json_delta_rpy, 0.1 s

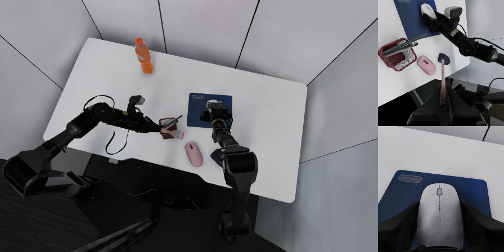R 479 -139 41, 73 25 -63, 32 -95 0, 57. L 266 52 255, 14 -74 -66, -13 -68 72, 5. Camera 51 -123 1105, 28 7 -96, 24 -97 0

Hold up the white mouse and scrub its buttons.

{"right": {"position": {"x": -13.7, "y": 2.4, "z": 10.6}, "rotation": {"roll": 0.2, "pitch": -1.4, "yaw": 4.3}, "grip": 0.17}, "left": {"grip": 0.00}}
